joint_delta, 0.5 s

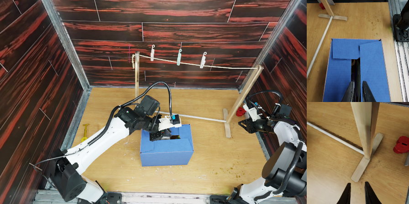R joints -29 92 68 -42 -36 -43, 364 -408 151, 58 34 -74, 38 -92 -13, 24. L joints -40 86 81 -49 29 37, 238 -6 249, 7 -70 -71, -100 -5 -4, 16. Camera -101 53 893, 63 2 -78, 3 -100 0

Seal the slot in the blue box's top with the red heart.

R492576567514655604501 L500500500500500500501
